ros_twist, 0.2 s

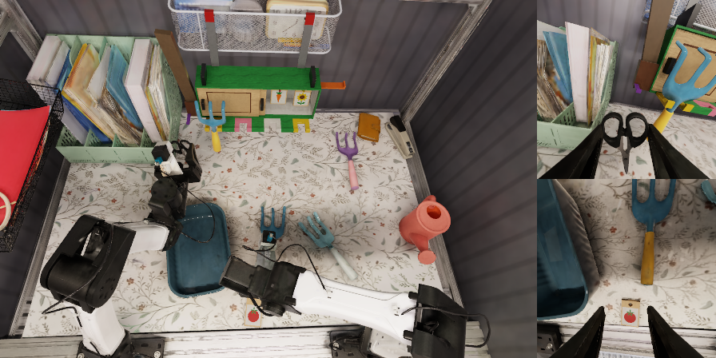R 155 -25 96, 30 12 -95, -10 -98 -15, 52. L 489 180 166, 100 -1 -1, -1 -98 22, 57. Camera 12 -1 908, 46 -7 -89, -4 -100 5

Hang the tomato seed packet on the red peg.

right_twist: {linear: {x: -0.074, y: 0.021, z: -0.026}, angular: {x: 0.08, y: 0.27, z: 0.03}}
right_gripper: {position: 0.051}
left_twist: {linear: {x: 0.027, y: -0.008, z: 0.003}, angular: {x: -0.02, y: -0.01, z: 0.00}}
left_gripper: {position: 0.016}
